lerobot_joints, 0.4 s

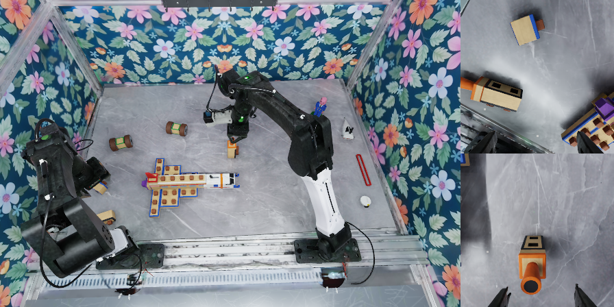R joints 33 130 126 -78 -9 -55, 380 -21 130, 0 20 -98, 100 -1 0, 56. L joints 30 72 59 -73 5 -11, 185 400 144, 7 -2 -100, 65 -75 6, 65. Camera -148 10 877, 51 -2 -86, -3 -100 1
{"right_j1.pos": 33.0, "right_j2.pos": 130.0, "right_j3.pos": 126.2, "right_j4.pos": -77.5, "right_j5.pos": -8.9, "right_j6.pos": -54.6, "right_grip.pos": 58, "left_j1.pos": 30.1, "left_j2.pos": 72.0, "left_j3.pos": 59.2, "left_j4.pos": -72.9, "left_j5.pos": 4.7, "left_j6.pos": -10.9, "left_grip.pos": 67}

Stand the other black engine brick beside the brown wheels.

{"right_j1.pos": 32.7, "right_j2.pos": 129.8, "right_j3.pos": 129.6, "right_j4.pos": -82.3, "right_j5.pos": -9.5, "right_j6.pos": -55.3, "right_grip.pos": 58, "left_j1.pos": 38.9, "left_j2.pos": 75.0, "left_j3.pos": 55.9, "left_j4.pos": -71.3, "left_j5.pos": 8.1, "left_j6.pos": -23.3, "left_grip.pos": 67}
